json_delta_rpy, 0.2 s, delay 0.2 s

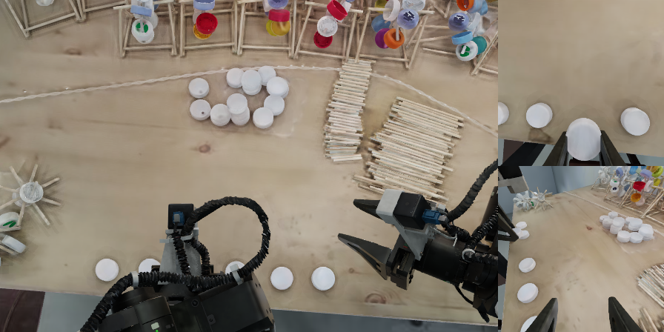R 237 -141 85, 37 87 -34, 91 -41 -6, 48. L 159 77 55, 45 7 -89, 8 -100 -4, 28. Camera 107 -9 699, 31 2 -95, 7 -100 0

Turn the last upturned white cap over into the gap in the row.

{"right": {"position": {"x": -0.2, "y": -0.1, "z": -0.3}, "grip": 0.50}, "left": {"position": {"x": 1.2, "y": -2.9, "z": -4.9}, "rotation": {"roll": -0.7, "pitch": -0.5, "yaw": 0.1}, "grip": 0.24}}
